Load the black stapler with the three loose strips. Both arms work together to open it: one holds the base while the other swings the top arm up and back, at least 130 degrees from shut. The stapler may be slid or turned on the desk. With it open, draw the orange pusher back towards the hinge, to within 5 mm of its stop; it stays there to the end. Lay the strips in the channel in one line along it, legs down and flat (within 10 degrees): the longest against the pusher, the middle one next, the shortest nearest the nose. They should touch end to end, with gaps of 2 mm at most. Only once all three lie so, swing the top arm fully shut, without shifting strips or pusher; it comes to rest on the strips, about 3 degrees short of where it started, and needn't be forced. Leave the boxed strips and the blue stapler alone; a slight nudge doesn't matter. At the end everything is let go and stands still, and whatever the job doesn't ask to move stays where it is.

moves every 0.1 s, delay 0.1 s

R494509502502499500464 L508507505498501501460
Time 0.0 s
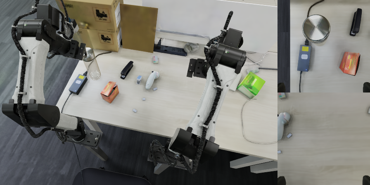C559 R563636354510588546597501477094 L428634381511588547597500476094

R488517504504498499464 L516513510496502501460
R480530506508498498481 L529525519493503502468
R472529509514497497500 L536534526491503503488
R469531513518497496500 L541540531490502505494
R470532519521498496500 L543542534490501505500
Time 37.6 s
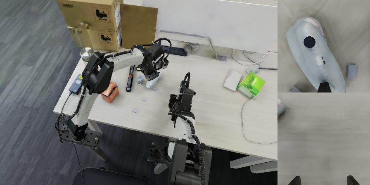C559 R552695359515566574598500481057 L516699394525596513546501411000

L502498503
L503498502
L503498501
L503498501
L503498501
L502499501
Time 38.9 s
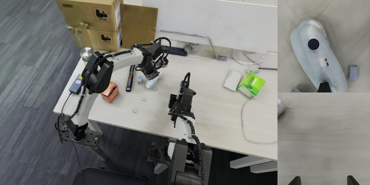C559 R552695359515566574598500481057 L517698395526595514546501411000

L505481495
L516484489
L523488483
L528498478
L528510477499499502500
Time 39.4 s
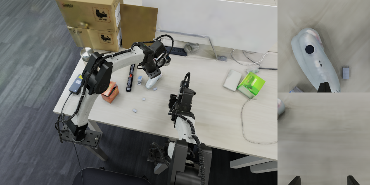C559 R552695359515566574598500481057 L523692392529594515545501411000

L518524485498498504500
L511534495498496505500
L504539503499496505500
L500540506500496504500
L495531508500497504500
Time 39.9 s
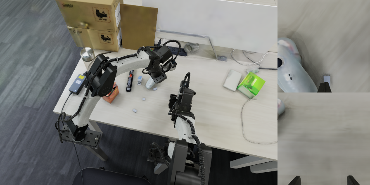C559 R552695359515566574598500481057 L527697388530594514544499410000

L490526510500497504500
L489520512500498504500
L484518513500498505500
L483514513500498505500
L484513511500499504500
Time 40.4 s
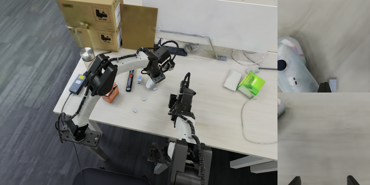C559 R552695359515566574598500481057 L525699391529595514546499411000

L487511508499499504500
L488509507500500504500
L489506507500500503500
L488505507500500503500
L487505507500499503500
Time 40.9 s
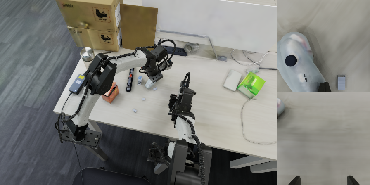C559 R552695359515566574598500481057 L522699393529595514545499411000

L487506506500499503500
L489506504500499503500
L492506504500499503500
L494504504
L495503503
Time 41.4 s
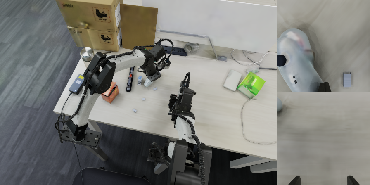C559 R552695359515566574598500481057 L520700394528595514546499411000

L496503503
L496503502
L496503503
L496503502
L496503502
L497503501
L497503501
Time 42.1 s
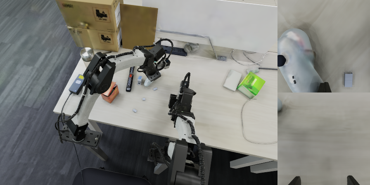C559 R552695359515566574598500481057 L520700395527595514546500411000

L498502500
L499502499
L500502498
L500502499
L501502499
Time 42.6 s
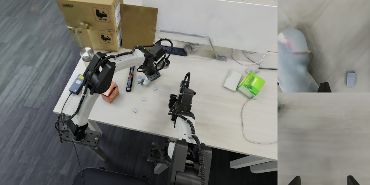C559 R552695359515566574598500481057 L519700395527595514546501411000

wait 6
L502493499
L503485498
L503477498
L502474497
L497476499497492502500
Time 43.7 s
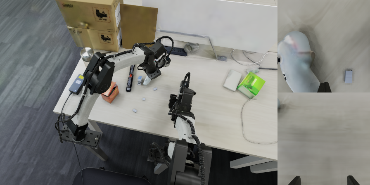C559 R552695359515566574598500481057 L520695396527595515546501411000

L493479501496485504500
L488487503494478506500
L483499504493475508500
L484508500493480507500
L484510500493481507500
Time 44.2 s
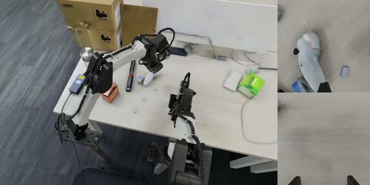C559 R552695359515566574598500481057 L519687398521596517562500422000

L485507502494481506500
L486505506495481505500
L487504505496485504500
L487507504497487504500
L488508503497488504500
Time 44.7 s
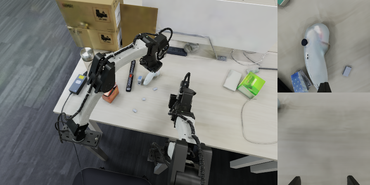C559 R552695359515566574598500480057 L516688399515598515574499433000

L489509504497487504500
L490509504497488503500
L491508504498490503500
L492505503499493502500
L494504502499495502500
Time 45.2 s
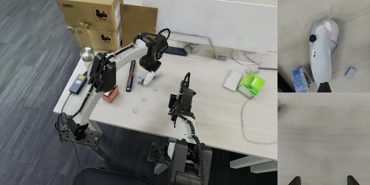C559 R552695359515566574598500480057 L514690399511598514580500440000

L495504502499496502500
L495504502499497502500
L495504502499497502500
L495504501
L497502501
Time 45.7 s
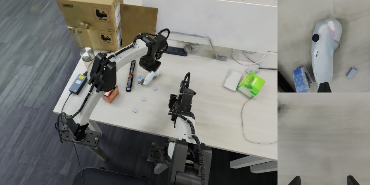C559 R552695359515566574598500480057 L513691400509599514582500442000

hold
hold
hold
hold
L501502500500500500540
L501504500500500500540
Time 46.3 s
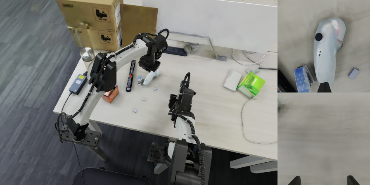C559 R552695359515566574598500480057 L513691400509599514582501443014

L501507501500500499539
L502511501501501499515
L502517502500501500508
L502520502
L504520504
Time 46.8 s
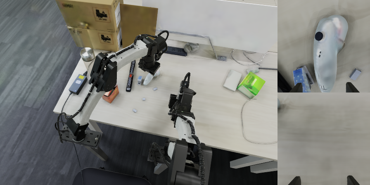C559 R552695359515566574598500480057 L513694400508599513582501443052

L503521504
L503521504
L503516503
L503514503
L502514503
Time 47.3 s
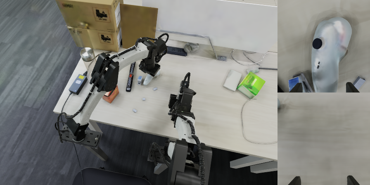C559 R552695359515566574598500480057 L513698401508599513582501443052

L502516503
L501515502
L501514502
L501513501
L501511501
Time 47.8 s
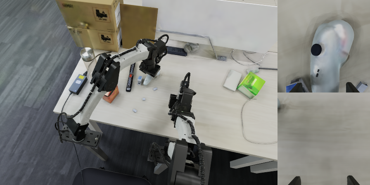C559 R552695359515566574598500480057 L514701401508599513582501443052

L500510501
L500509501
L500509500
L500509500
L500509500
L500506500
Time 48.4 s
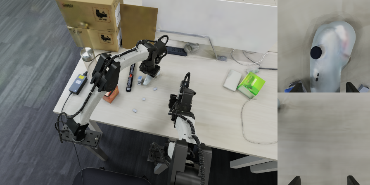C559 R552695359515566574598500480057 L514703401508599513582501443053

L501503501
hold
hold
hold
hold
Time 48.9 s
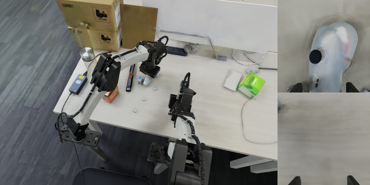C559 R552695359515566574598500480057 L514703402508599514582501443053

hold
L500499499500500500495
L500499499500500500495
L500499499500500500495
L500499500500500500495
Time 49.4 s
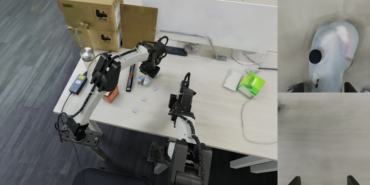C559 R552695359515566574598500480057 L514704401508599513582501443048

L500498500500500499495
L501498500500500499495
L501498500500500499495
L501497500500500499495
L501498500500500500495
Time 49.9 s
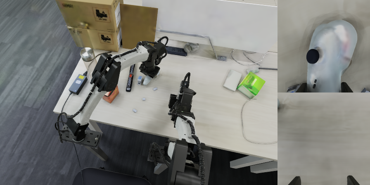C559 R552695359515566574598500480057 L514704401508599513582501443040

L500498500500500500495
L501498500500500499495
L501498500500500500508
L500498498
L500498496
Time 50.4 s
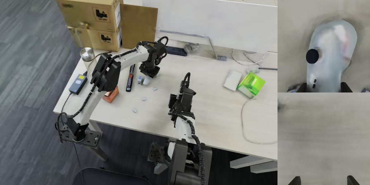C559 R552695359515566574598500480057 L514704401508599513582501443040

L500498493
L500498490
L500498489
L499498488
L498498486
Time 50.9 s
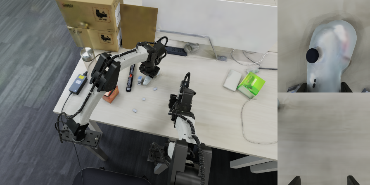C559 R552695359515566574598500480057 L514704401509598515582501443040

L499498487
L499498487
L500498488
L499498488
L500498488
L500498488
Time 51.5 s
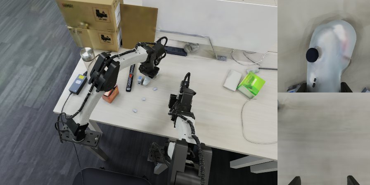C559 R552695359515566574598500480057 L513704401510598515582501443040

L500498489
L499498491
L499498494
L498498496
L498498498
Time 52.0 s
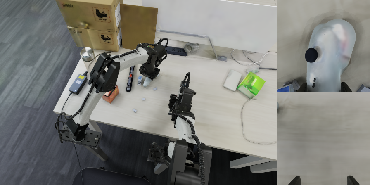C559 R552695359515566574598500480057 L513704398508599515582502443039

L499498499
L499498499
L499498499
L500498500
L500498500
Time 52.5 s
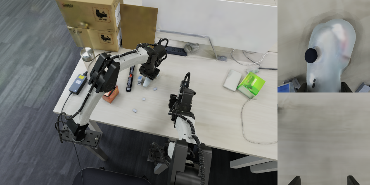C559 R552695359515566574598500480057 L513704398507599514582502443039

L501498501
L501498501
L502498502
L502498502
L502498502
L502498502
L502498502
L502498501
L502498501
L502498501501500498514
L502498502501500498512
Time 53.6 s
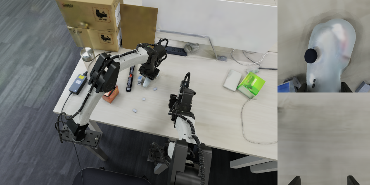C559 R552695359515566574598500480057 L513704398507599513582502443044

L501498502501500499507
L500499502
L500500503
L500500502
L500491502
L499483502
L500472502
L501463503
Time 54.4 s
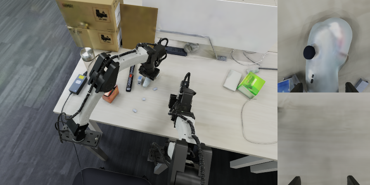C559 R552695359515566574598500480057 L513701397508599513582501443051

L500461503
L498465500
L496478498
L495489497
L495497498
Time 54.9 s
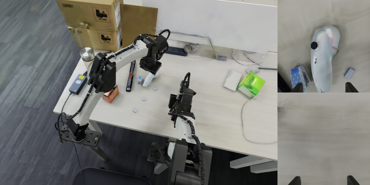C559 R552695359515566574598500480057 L514690398510598515582500443051

L497498499
L499497501
L499497501
L500497502
L500499502
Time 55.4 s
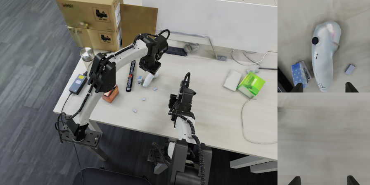C559 R552695359515566574598500480057 L513689398509599514582501443051

hold
L500502501
L500503501
L500503501
L500503501
L500504500
L500504500
L500504500
L499504500
L499504500
L500503500
L500503500
L500503500
L499503500
L499503500
L500503500
L500503500
L504503490501508499495
L509503480503516497495
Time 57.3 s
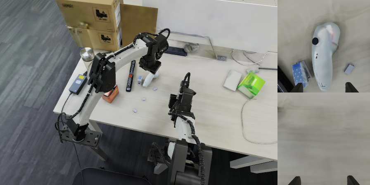C559 R552695359515566574598500480057 L513689398509599514582501443050

L516502465506529494492
L529486457510539487492
L535483465512537483492
L535490476511532481492
L526504491508521485492
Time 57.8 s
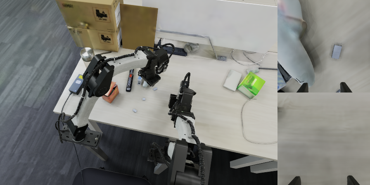C559 R552695359515566574598500480057 L516696382514598512556502417036

L518514499505513488492
L515509504504507490492
L514506505504505490494
L513500503503504492500
L511498501501503493500
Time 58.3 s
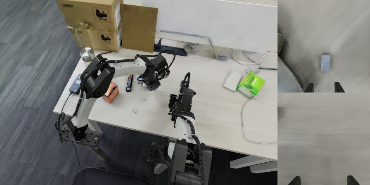C559 R552695359515566574598500480057 L517704381520597514548503412025

L510495500501503494500
L508495500500502494500
L507495499500502495500
L506496498500502495500
L506495498500502496500
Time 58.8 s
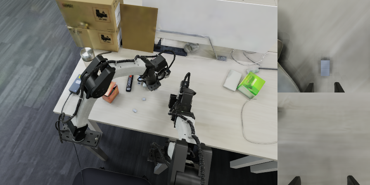C559 R552695359515566574598500480057 L519704382523596515547502412025

L504494499500501497500
L504492500
L503493501
L502493501
L501493501
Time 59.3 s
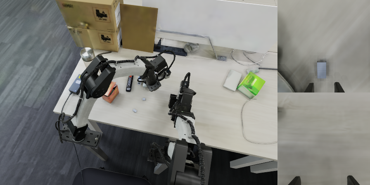C559 R552695359515566574598500480057 L520705381525596513546500411025

L501494501
L501495501
L500498501
hold
hold
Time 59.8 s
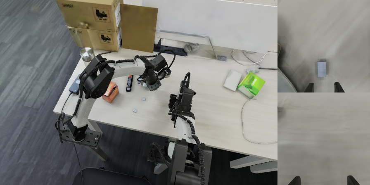C559 R552695359515566574598500480057 L520703381526595514546501411025

L501505502
L502509503
L503511504
L503514504
L502517504
L502520504
L501521503
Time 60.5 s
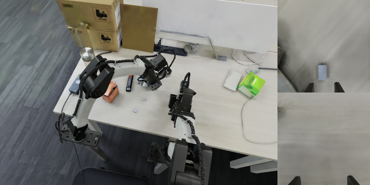C559 R552695359515566574598500480057 L521702382528595516546501411025

L500525502498500503500
L500528502498500503500
L499527502498500503500
L498525501498500503500
L497523500498500503500
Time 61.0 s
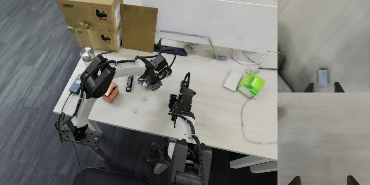C559 R552695359515566574598500480057 L522704383529594517546501411025

L497523500497500504500
L496523499497500504500
L495523499497500504500
L496519499497500504500
L497511500
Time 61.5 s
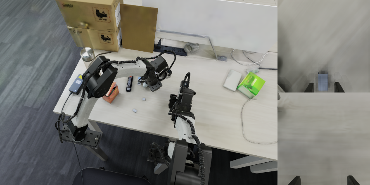C559 R552695359515566574598500480057 L522708383527595515546501411025

L499504501
hold
L500498502
L500498501
hold
L501498500
hold
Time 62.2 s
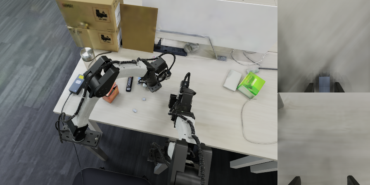C559 R552695359515566574598500480057 L522709383526595514546501411025

hold
hold
L499501499
hold
L499501499500500500495
L499501499500500500495
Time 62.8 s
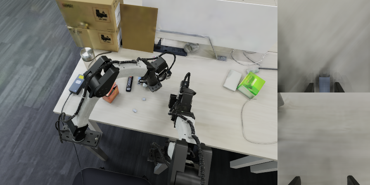C559 R552695359515566574598500480057 L522709383526595514546501411022

L499501499500500500492
L499501499500500500492
L499501499500500500492
L499501499500500500494
L499501499500500500495
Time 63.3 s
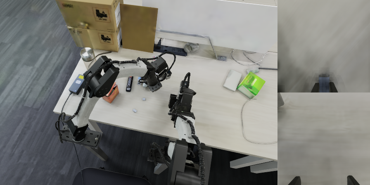C559 R552695359515566574598500480057 L522709383526595514546501411011

L499501499500500500495
L499501499500500500495
L499501499500500500495
L499492499500500500506
L499483499
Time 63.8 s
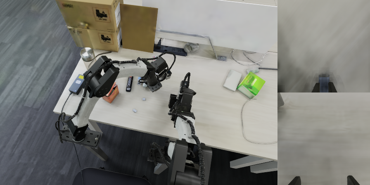C559 R552695359515566574598500480057 L522709383526595514546501411010

L499469499
L500455500
L501440501
L503430502502500497500
L493427504499490500500
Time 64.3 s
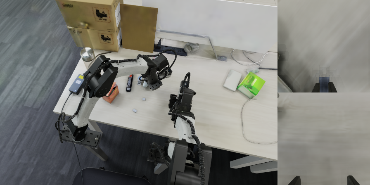C559 R552695359515566574598500480057 L522701383524596513546500411010

L483429505495480503500
L463446510491467507500
L445465513487459510500
L428487515484453514500
L421495517483451515500
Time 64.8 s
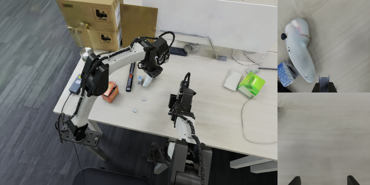C559 R552695359515566574598500480057 L512684389517598510573494432010

L426500517484450515500
L431504516484451515500
L447518511487463513500
L459530505490474510500
L475533498494486508500
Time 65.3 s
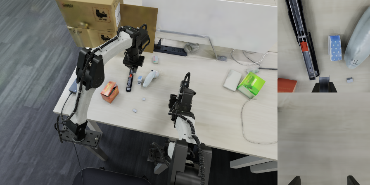C559 R552695359515566574598500480057 L488688398503600497598496479010

L487534496497493506500
L497525501501496503500
L499520504502497502500
L500512504502498502500
L499508503502498502500
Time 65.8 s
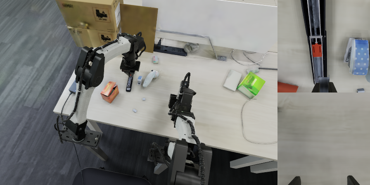C559 R552695359515566574598500480057 L486697396501600493599498484010

L498505502501498503500
L497505500500498503500
L497503500500499503500
L496503500500499504500
L497503500500499503500
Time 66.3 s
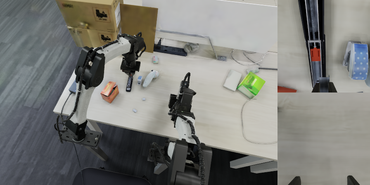C559 R552695359515566574598500480057 L486698397501600494599498485010

L497502500500499503500
L497500500
L498499500
L498498500
L499498500
